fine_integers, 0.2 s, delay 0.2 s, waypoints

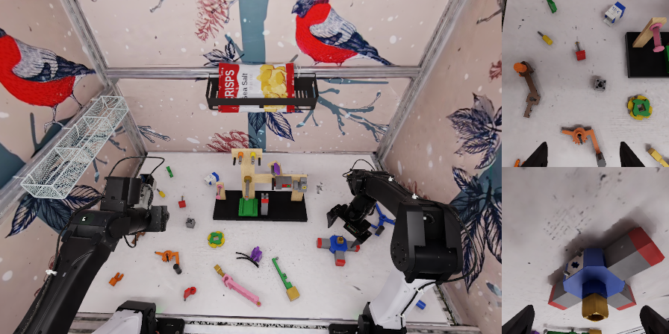R 284 -283 62, -14 19 -97, -77 -64 -1, 89. L 249 292 213, 60 -1 -80, 0 -100 1, 59. Camera -120 -6 802, 70 4 -72, 3 -100 -2
28363,-28306,6172,-27252,12761,3224,8871,24890,29224,21311,29738,99,9859,5948

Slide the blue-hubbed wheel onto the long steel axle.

27806,-28067,3892,-27075,12754,3121,8952,24888,29193,21301,29767,79,9895,5931
